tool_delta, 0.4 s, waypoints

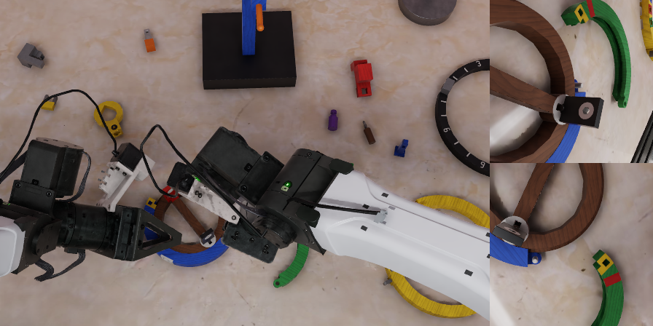R 9 737 231, -16 96 24, 39 -16 90, 26. L -108 784 217, 83 55 4, 54 -78 -32, 30. Camera 845, 0 92 39, 100 0 0

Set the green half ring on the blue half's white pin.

R457498493509491457501 L495507510493498496499
